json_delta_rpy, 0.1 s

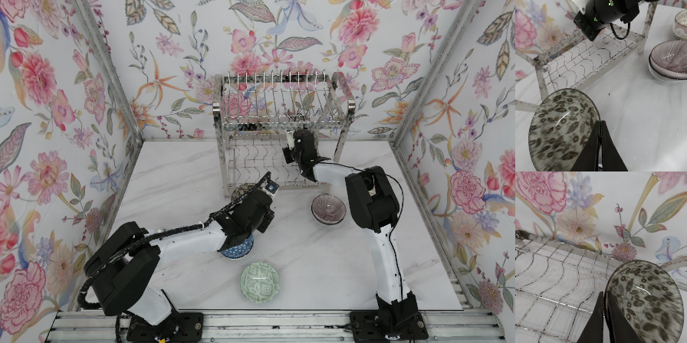R 614 -83 112, 90 14 -42, 25 -94 22, 6. L 313 35 133, 74 -31 -59, -53 -82 -22, 5. Camera -168 60 870, 65 -1 -76, -1 -100 0

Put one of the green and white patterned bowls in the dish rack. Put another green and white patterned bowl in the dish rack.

{"right": {"position": {"x": -0.2, "y": 0.3, "z": -0.3}, "grip": 0.00}, "left": {"position": {"x": -1.0, "y": 0.8, "z": -1.9}, "rotation": {"roll": 0.3, "pitch": 0.4, "yaw": 0.0}, "grip": 0.00}}
